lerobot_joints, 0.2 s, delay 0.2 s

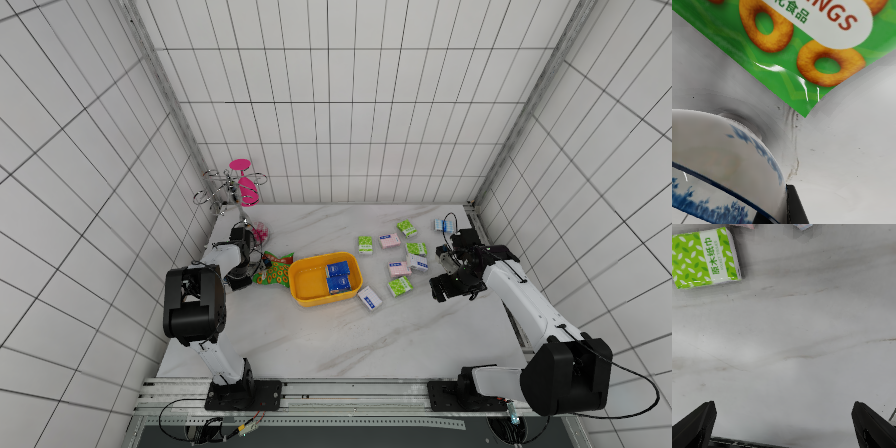R joints 5 76 62 -67 1 -9, 248 -285 141, 16 0 -99, 24 -97 4, 93. L joints 7 102 63 -42 -20 65, 328 400 47, 10 36 -93, -83 -48 -28, 7. Camera -120 48 890, 65 1 -76, 0 -100 -1
{"right_j1.pos": 5.4, "right_j2.pos": 76.3, "right_j3.pos": 62.3, "right_j4.pos": -66.8, "right_j5.pos": 1.2, "right_j6.pos": -8.9, "right_grip.pos": 100, "left_j1.pos": 6.8, "left_j2.pos": 101.6, "left_j3.pos": 62.6, "left_j4.pos": -42.2, "left_j5.pos": -20.3, "left_j6.pos": 65.4, "left_grip.pos": 7}

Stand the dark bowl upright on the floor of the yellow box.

{"right_j1.pos": 5.4, "right_j2.pos": 76.3, "right_j3.pos": 62.3, "right_j4.pos": -66.8, "right_j5.pos": 1.2, "right_j6.pos": -8.9, "right_grip.pos": 100, "left_j1.pos": 5.6, "left_j2.pos": 95.3, "left_j3.pos": 62.4, "left_j4.pos": -48.9, "left_j5.pos": -20.4, "left_j6.pos": 64.2, "left_grip.pos": 0}
